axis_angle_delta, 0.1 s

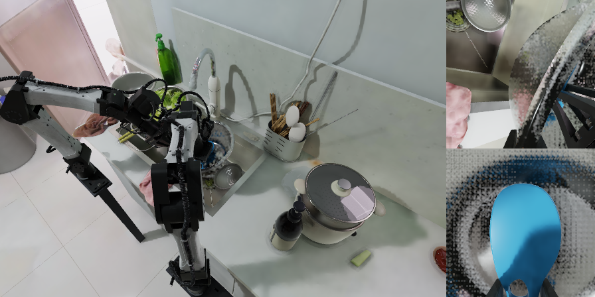R 291 -64 131, 26 6 -96, 25 -97 1, 32. L 257 33 159, 31 -60 -74, 31 -67 68, 13. Camera -53 -462 812, 48 41 -77, 64 -77 -1

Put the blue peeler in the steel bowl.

right position: 0.5 0.2 1.0; rotation: 0.38 -0.89 -0.26 3.9; gripper: 2.6
left position: 0.0 0.0 0.0; gripper: 0.0
